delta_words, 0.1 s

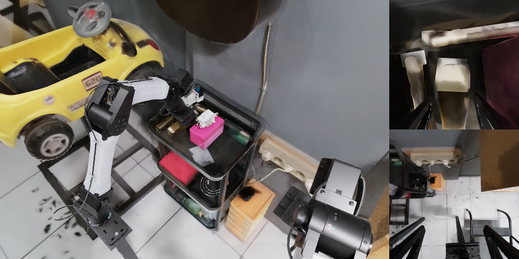R 244 562 199, 33 88 34, 72 -1 -69, 95. L -38 825 709, 26 94 22, 65 0 -76, 65. Camera 862, 0 78 62, 100 0 0

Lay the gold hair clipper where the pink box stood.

R right 0 L left 2 down 12 near 4 tipnear 1 cw 1 tipleft 1 open 1
